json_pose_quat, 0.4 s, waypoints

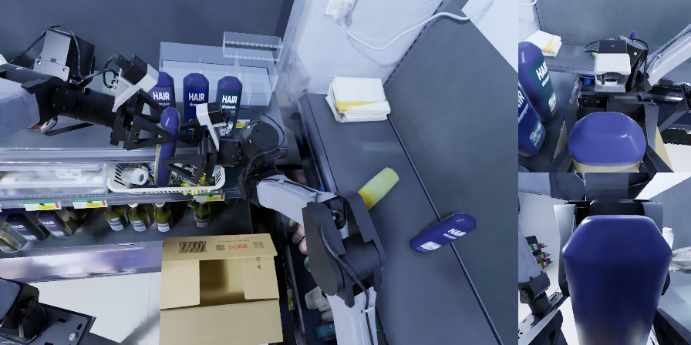R 343 164 210, -30 95 11, 94 32 -16, 85. L 354 171 254, 28 -91 -30, -93 -34 16, 55. Camera -1 2 698, 58 -4 -82, 21 -96 20
{"right": {"position": [0.343, 0.164, 0.210], "rotation": [0.635, -0.435, -0.505, -0.390], "gripper": 0.085}, "left": {"position": [0.354, 0.171, 0.254], "rotation": [0.389, 0.687, -0.425, 0.444], "gripper": 0.055}}

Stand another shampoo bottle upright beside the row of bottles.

{"right": {"position": [0.345, 0.161, 0.206], "rotation": [0.638, -0.438, -0.504, -0.384], "gripper": 0.086}, "left": {"position": [0.353, 0.170, 0.258], "rotation": [0.397, 0.677, -0.429, 0.447], "gripper": 0.015}}
